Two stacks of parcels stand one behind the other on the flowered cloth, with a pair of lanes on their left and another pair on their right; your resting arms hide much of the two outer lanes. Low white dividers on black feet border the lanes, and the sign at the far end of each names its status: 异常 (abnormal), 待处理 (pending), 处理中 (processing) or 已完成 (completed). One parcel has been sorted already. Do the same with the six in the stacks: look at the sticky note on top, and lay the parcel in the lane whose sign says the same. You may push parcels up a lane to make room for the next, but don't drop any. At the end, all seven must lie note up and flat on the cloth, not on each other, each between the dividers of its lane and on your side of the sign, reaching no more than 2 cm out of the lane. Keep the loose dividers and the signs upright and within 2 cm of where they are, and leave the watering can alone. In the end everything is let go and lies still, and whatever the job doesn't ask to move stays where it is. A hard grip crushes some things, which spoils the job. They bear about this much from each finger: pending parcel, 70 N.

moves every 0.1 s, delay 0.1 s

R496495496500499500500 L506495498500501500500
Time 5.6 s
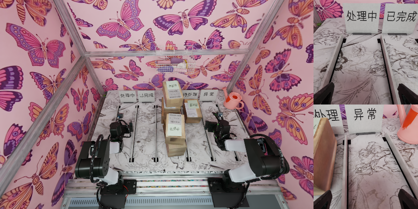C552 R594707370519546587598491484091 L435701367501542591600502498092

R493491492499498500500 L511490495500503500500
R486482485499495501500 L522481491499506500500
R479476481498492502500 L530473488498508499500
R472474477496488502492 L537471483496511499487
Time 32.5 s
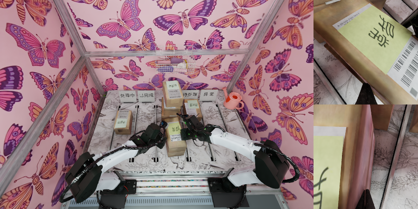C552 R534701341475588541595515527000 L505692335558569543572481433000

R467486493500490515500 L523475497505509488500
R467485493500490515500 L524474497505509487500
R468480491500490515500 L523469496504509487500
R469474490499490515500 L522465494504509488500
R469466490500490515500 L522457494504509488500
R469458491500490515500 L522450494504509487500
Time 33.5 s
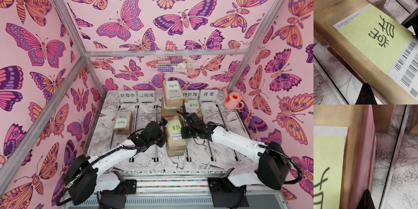C552 R534696340474588540595515527000 L505686335558569543572481433000

R469479492501491515500 L523471495504509488500
R469479492501491515500 L523471495504509488500
R469479492501491515500 L523471495504509487500
R469479492501490515500 L523471495504509487500
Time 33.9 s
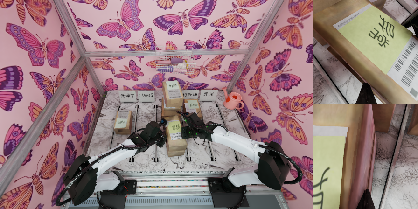C552 R534696340474588540595515527000 L505686335558569543572481433000

R477481491501490514500 L527472495504508488500
R484483489500491513500 L531474495504507489500
R495484486500491513500 L541472494505507489500
R503485484499491513500 L548471493505507488500
R511487481499491513500 L555470491505507488500
R515486480498492512500 L557468492505506487500
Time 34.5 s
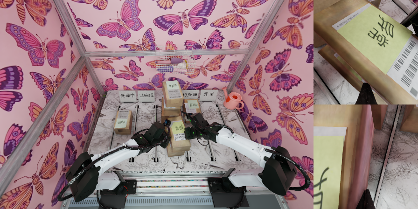C552 R540695338474588539595516526000 L511685333559569542571481432000

R517487479498492512500 L558467493505506486500
R519489479498492511500 L559468494505505486500
R520492479498492511500 L559470494505505487500
R521494478498492511500 L560471494504505487500
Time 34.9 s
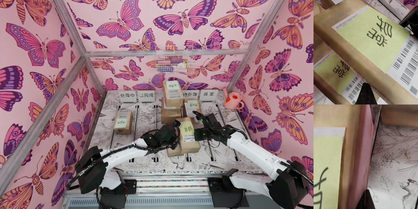C552 R553693335474588539596518523000 L524683330561568541569481430000

R521494479498492511500 L561472495504506487500
R522495480498493511500 L562473496504506487500
R522495481498492511500 L562474497504506488500
R521495484499492511500 L562477497503506489500
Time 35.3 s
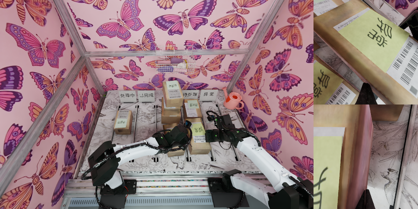C552 R568691332476588540597519518000 L539681329564566540566480427000

R520494487499491512500 L562480498503506490500
R513494489500491512500 L556482497503506490500
R510493493501490512500 L553484498502507491500
R509492497502490513500 L552486498502507492500
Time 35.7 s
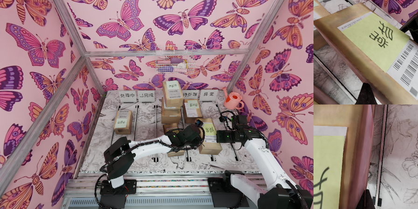C552 R581691331477589540597520512000 L552681330565565539564481426000

R512493502502491513500 L555489502502508493500
R513495504503491513500 L557493502501508494500
R503496503503490513500 L548495499501508494500
R501498506503490514500 L545498502501509494500
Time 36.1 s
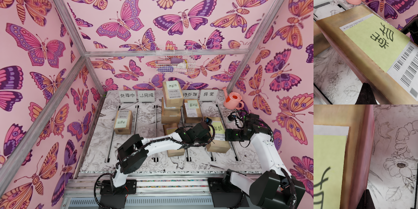C552 R596692334479589540598520508000 L566681334567563539563480425000

R500501511504490514500 L544501505501509494500
R502502513504491514500 L546502508501509494500
R500506516504491514500 L544507511501509494500
R497508518505491514500 L542510512501509494500
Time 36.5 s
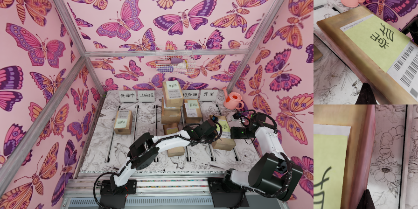C552 R606695339479590539598519509000 L577685339567563539562481424000

R487504512505491515500 L532505506500508494500
R483507510504492515500 L529507504501508493500
R479508507504492515500 L526506502501508493500
R480510509503493516500 L528506504501508492500
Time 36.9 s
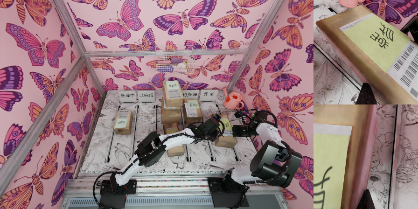C552 R612700344479589540598519510000 L583690345568563538561481423000

R480510507503493516500 L528505503502508491500
R477504504503493516500 L526500500502507491500
R474502501503493516500 L524496498503507490500
R473500500503494516500 L523493498503507490500
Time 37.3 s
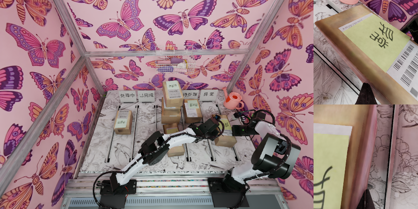C552 R615706347478589539597519511000 L585696348568563538561481423000

R471501498503494516500 L522493497503507490500
R470503497502494516500 L522492497503507490500
R470504495501494517500 L522492497502507490500
R469507494500494517500 L522493497502507490500
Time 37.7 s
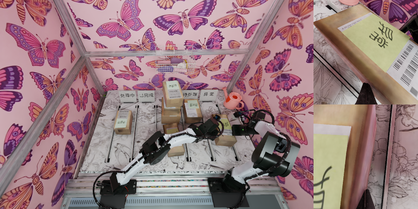C552 R616707349478589541598518512000 L586697349568562539561481423000

R468506492500494517500 L522492496502508491500
R467503491500495517500 L521489494502508490500
R467500490500495517500 L520487493502508491500
R466500488499495518500 L519486492502507491500
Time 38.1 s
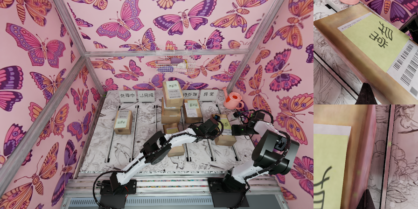C552 R617709350479589541598518512000 L587699350568562538561481423000

R466500488499495518500 L519486492502507491500
R466500488499495518500 L519486492502507491500
R466500488499495518500 L519486492502507491500
R466500488499495518500 L519486492502507491500
R466500488499495518500 L519486492502507491500
R465506489499494518500 L518493493502506491500
R464511490499494519500 L518501493502504492500
R463516491499494519500 L517507494502503492500
R463516491499494519500 L517509494502502492500
R463514491499494518500 L516508494502502491500
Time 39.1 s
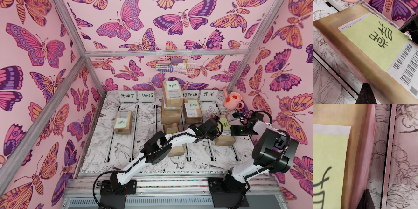C552 R616712351477588541597519513000 L587702351568563539561481423000

R463508491499494518500 L516503493502502491500
R463507490499494518500 L516502492502503492500
R463506489499494518500 L515502492501503493500
R463508487498494517500 L515504491501504493500
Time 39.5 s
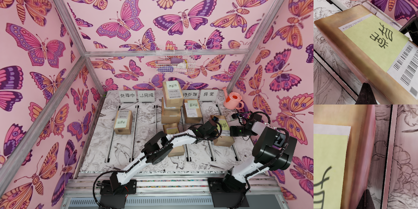C552 R616715352477588542597520513000 L587704351568562540563481424000

R463509486498494517500 L515506490501504493500
R463509486497494517500 L514506490501504493500
R463507486497494517500 L514504490501504494500
R463504486497494517500 L514502490501504494500
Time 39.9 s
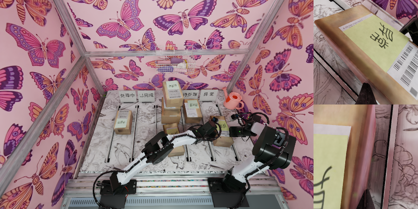C552 R616717352476588542597520513000 L587707351567562541563481425000

R463502486498494517500 L514500490501504494500
R463502486498494517500 L514499490501504494500
R463502486498494517500 L514499490501505494500
R463501486498494517500 L514499489501505494500
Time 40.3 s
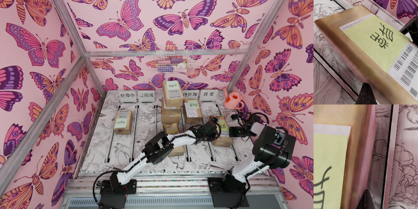C552 R616718352476588542597520513000 L587707351567562541563481425000

R464500486497494517500 L514498490501505494500
R464500486497494517500 L515496490501504493500
R464500486497494517500 L515496490501504493500
R473498490498495514500 L509494492501504494500
R481497493499496510500 L504491494501503496500
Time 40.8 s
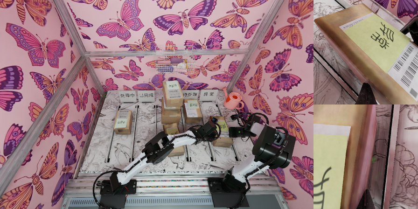C552 R616718352476588542597520513000 L587708351567562541563481425000

R492496497500498506500 L497488496501502497500
R503495500501499502500 L491483499501501499500
R506491500502500501500 L486477499
R509488500503500499500 L481472500501500499500
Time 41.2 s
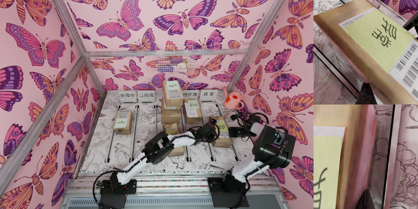C552 R616718351476588541597520514000 L586710350567563540563481425000

R509482496 L472465500
R510476492503501498500 L463460501501499498500
R509476494503501498500 L469466502
R508475492503501498500 L466468504
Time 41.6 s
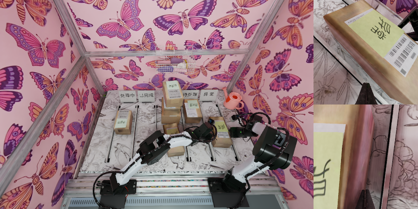C552 R617715350476588541597520514000 L579705347567563539563480425000

R508477490502501498500 L461474503501499499500
R509476486502502498500 L451480499500499502500
R508479490502502498500 L463480501
R507479490502502498514 L465477502501500501500
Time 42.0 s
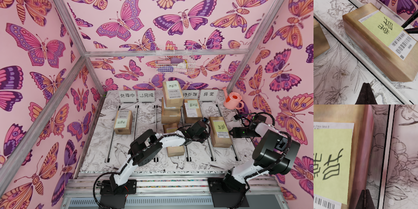C552 R618710347477588541597519514000 L568699346567563539564479426000

R506480489502501497508 L461479500
R507479486502502497506 L451483497499500503500
R507481489502502497500 L460484500
R505483487501502497514 L461483500
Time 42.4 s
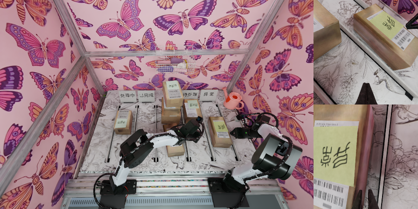C552 R618706344478588542598518513007 L558695345566564539564479426000

R504485486500502497514 L456489496499500504500
R503483483501502497508 L447492493498500505500
R504485486501502497500 L458492496499499504500
R501488485500502497517 L457492496499500504500
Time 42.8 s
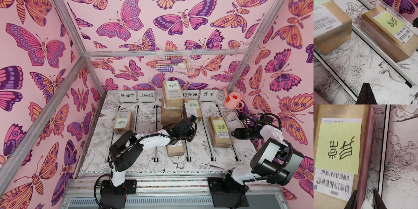C552 R618702341481589542598516512020 L548690344566564540564479426000

R499491483499502498517 L454497493498500505500
R497491480499503498510 L446500490497500506500
R498493482499503498500 L456499494497500505500
R497494482499503498514 L457500493498500505500
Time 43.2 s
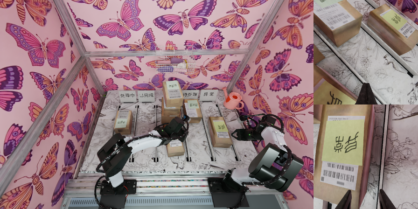C552 R617699337483589542598514511037 L536687343565565540566479427000

R496495482499503498513 L455504491497501505500
R494495479499503497507 L445509488496501506500
R496495483500503498500 L455506491497501505500
R495496483500504498506 L457507490498501505500
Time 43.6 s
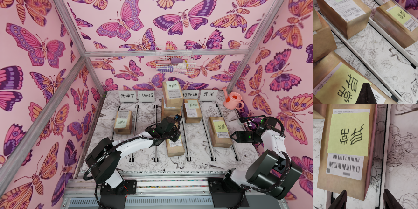C552 R615697333486590542599511511050 L525686342564566540567480428000

R493498482499504498506 L456511488497501505500
R490498479499504497500 L448516486496501505500
R493497483499504498500 L457513489497501504500
R491499484499504498500 L460515488497502504500
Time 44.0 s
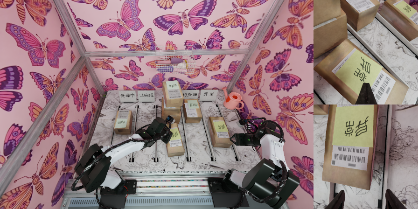C552 R613696329489590543599508509055 L513688340562567541568480429000

R489502483498505498500 L461520486497502503500
R485504479498505498500 L455525484496502503500
R490502483499505498500 L463519488497502503500
R490505484499505498500 L471520489498503501500
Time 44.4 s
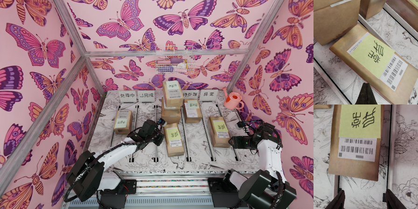C552 R609695324492590543600505508055 L501693338561569540569479430000

R490509485499505498500 L477523488498503501500
R489511485499505498500 L476529486498503501500
R492508487499505497500 L478523489
R495506491500505498500 L484514493
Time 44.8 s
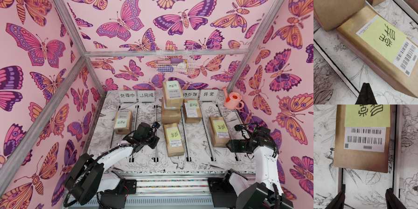C552 R605697320495591542600502507055 L494700336560571537568478430000

R498508493499505499500 L492510495501502499500
R500510494499505499500 L496510495
R501511496500504499500 L498512495499501500500
R501509498501503498500 L497515494
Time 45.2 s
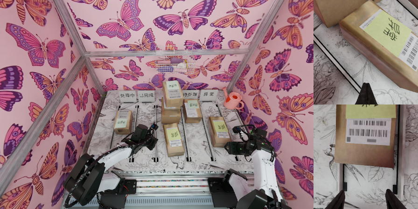C552 R603700317497591540600502505055 L493702336561569538568479429000

R502507500502503498500 L497516494497500501500
R503506502502503498500 L497517493497500501500
R503506502503503498500 L497517493496500501500
R503505502503503498500 L496514493497500502500
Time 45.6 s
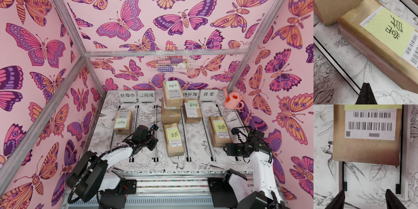C552 R602702316497592539600501504055 L493705336562569538567479429000

R504502502503503498500 L495511493497499501500
R504500503503503498500 L495508493497499501500
R504500503502503498500 L494509493497499502500
R504500502502502499500 L494509494497499502500
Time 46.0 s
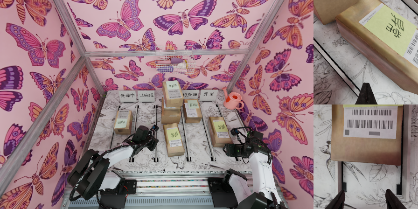C552 R602703316498592540600500504055 L494706336562569538567478429000

R504500502502502499500 L494509494497499502500
R504500502502502499500 L494508495497499502500
R503499501 L495505496
R502499501 L496503498
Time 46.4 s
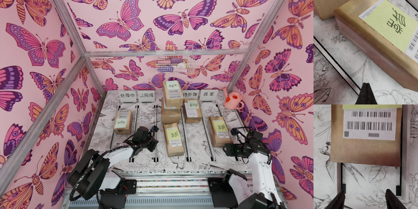C552 R602703317499591541600499503055 L493708335561570537567478430000

L497503498
L497502498
L498501499
hold
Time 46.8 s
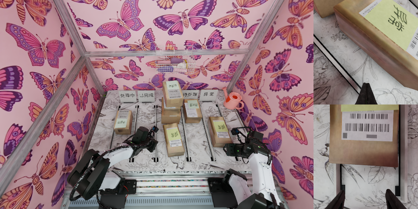C552 R603703317500591542600499502055 L493708334561571536568478430000

hold
hold
hold
R500510500
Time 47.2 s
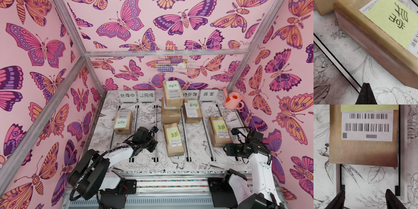C552 R603703317500591542600499502055 L492709334560571535568477430000

R500520501
R499529507
R500530515
R502520525503500498500
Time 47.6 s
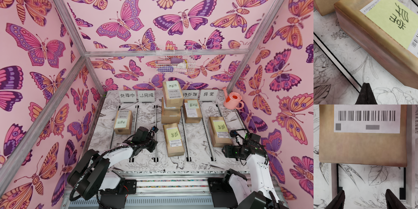C552 R602710316499592540600500502055 L492709334560571536568477430000

R503510531504500498500
R504500538506501497500
R504496541506501497500
R505491549508501497500
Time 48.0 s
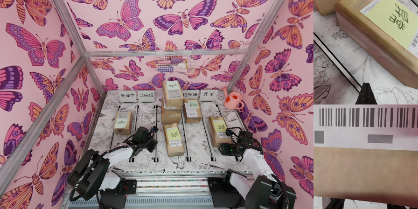C552 R601717322498593537600501502055 L492709334560571536568477430000

R506488556509501497500
R506488547509501497500
R504488548509501497500
R504489550508501497500
